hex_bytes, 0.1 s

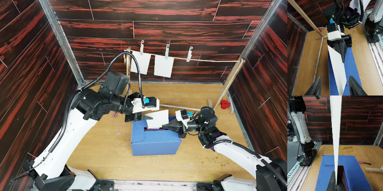R 96 626 325, -100 4 0, 0 1 100, 2. L 24 497 316, 80 59 14, -6 31 -95, 46. Camera 893, 0 78 63, 100 0 0

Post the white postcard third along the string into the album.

80A803800800800800FFF8017FE7FB8008008007CD
